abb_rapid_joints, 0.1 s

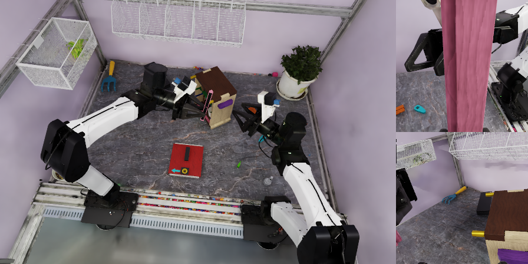R joints 8 53 32 18 -47 12, 288 -147 294, 60 80 -4, 77 -59 -24, 50. L joints -29 88 67 -3 70 21, 257 -19 306, -19 -97 -13, -98 19 4, 21. Camera -160 -30 888, 50 3 -87, 10 -100 2
T_ROB_R: MoveAbsJ [7.6,52.7,32.3,17.7,-46.7,12.3], vmax, fine, tool0;
T_ROB_R: g_MoveTo 49.8;
T_ROB_L: MoveAbsJ [-28.9,87.5,67.1,-3.5,70.0,20.5], vmax, fine, tool0;
T_ROB_L: g_MoveTo 20.5;

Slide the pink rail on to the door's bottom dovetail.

T_ROB_R: MoveAbsJ [6.9,53.4,36.2,6.9,-38.9,9.0], vmax, fine, tool0;
T_ROB_R: g_MoveTo 50.4;
T_ROB_L: MoveAbsJ [-25.6,87.4,72.7,-37.0,67.3,47.0], vmax, fine, tool0;
T_ROB_L: g_MoveTo 0.0;
